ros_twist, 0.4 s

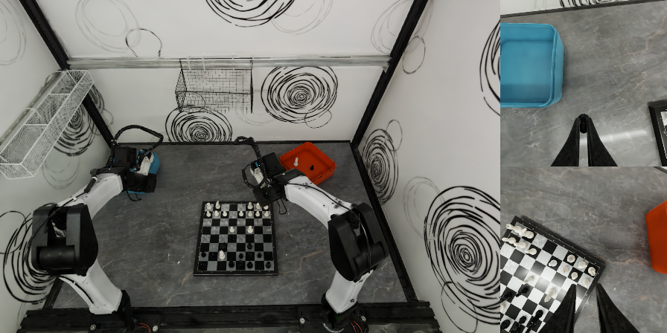R 373 -117 120, 41 21 -89, 48 -88 1, 26. L 442 300 112, 53 -8 -84, -14 -99 1, 10. Camera -135 -55 896, 64 -2 -77, -2 -100 0

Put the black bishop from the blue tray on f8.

right_twist: {linear: {x: 0.091, y: -0.067, z: 0.000}, angular: {x: 0.01, y: -0.03, z: -0.09}}
right_gripper: {position: 0.026}
left_twist: {linear: {x: -0.088, y: -0.082, z: -0.001}, angular: {x: 0.01, y: 0.00, z: -0.18}}
left_gripper: {position: 0.006}
